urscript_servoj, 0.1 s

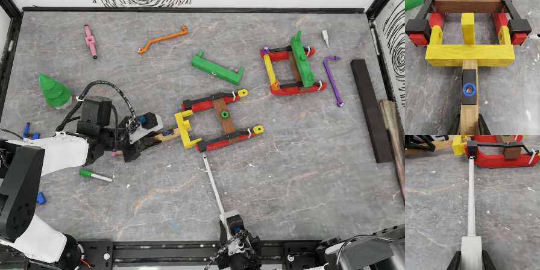R joints 108 95 31 -28 61 93, 77 -67 41, 83 26 -49, 29 -96 -1, 20. L joints -14 101 36 9 44 45, 299 111 31, 23 -78 -59, -96 -29 1, 16. Camera -7 5 853, 36 -2 -93, -1 -100 2
servoj([1.8820, 1.6516, 0.5372, -0.4810, 1.0588, 1.6175]) # right
rq_move(200) # right
servoj([-0.2365, 1.7591, 0.6229, 0.1569, 0.7761, 0.7916]) # left
rq_move(212) # left

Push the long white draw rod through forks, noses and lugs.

rq_move(232) # right
servoj([-0.2483, 1.7577, 0.6205, 0.1861, 0.7433, 0.7668]) # left
rq_move(226) # left
